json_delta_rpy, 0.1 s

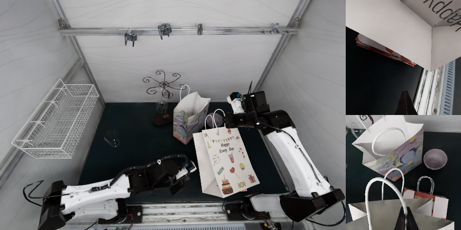R 320 -190 333, 59 34 -73, 26 -94 -22, 3. L 105 -6 189, 24 -73 -64, -93 -36 7, 0. Camera -124 65 890, 65 -2 -76, -2 -100 1

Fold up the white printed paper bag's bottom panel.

{"right": {"position": {"x": 3.4, "y": -2.4, "z": -5.2}, "rotation": {"roll": -0.8, "pitch": 1.0, "yaw": -0.5}, "grip": 0.00}, "left": {"position": {"x": -5.3, "y": -3.5, "z": -5.9}, "rotation": {"roll": 1.0, "pitch": 0.1, "yaw": 0.0}}}
